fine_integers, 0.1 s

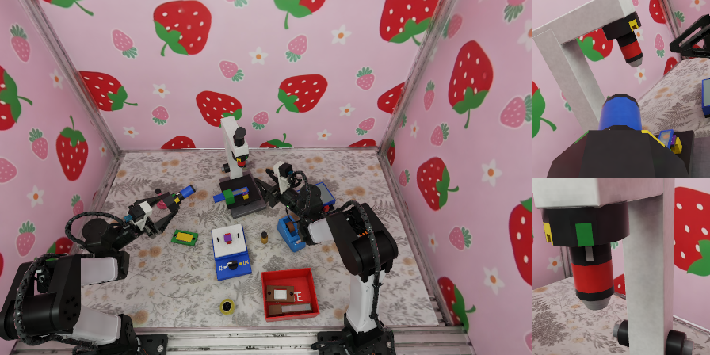R 437 -64 197, 69 72 10, 72 -69 -6, 52. L 327 213 208, 63 -77 9, -69 -61 -39, 56. Camera -141 -67 884, 64 -1 -77, -2 -100 -1
43747,-6371,19691,-16476,-6472,-17834,5230,32696,21273,20761,15233,-11494,20305,5618

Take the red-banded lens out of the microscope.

43390,-4802,20979,-15291,-6997,-18255,5186,32694,21273,20759,15223,-11519,20307,1491
